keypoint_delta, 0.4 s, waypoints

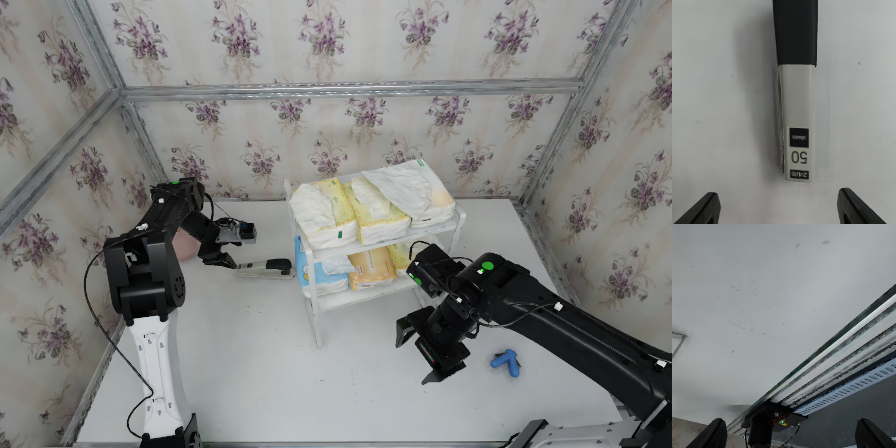R 134 642 264, -34 93 -12, 50 7 -87, 73. L -276 731 586, 42 90 9, -4 12 -99, 68. Camera 807, -1 73 69, 100 1 0

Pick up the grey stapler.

R489494495500503479495490486 L501501500500498499501503490
